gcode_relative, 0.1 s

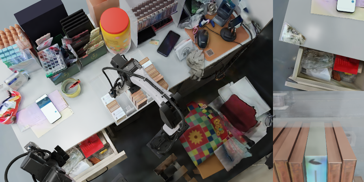R 288 -226 135, -1 -2 -100, 98 -20 0, 2. L 276 245 298, 47 -2 -88, -1 -100 1, 92. Camera 3 46 1442, 19 -20 -96, -72 -70 1

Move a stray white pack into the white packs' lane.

T1 G91 G1 X0.1 Y-0.1 Z0.7 A0.0 B0.1 C0.1 S1.6
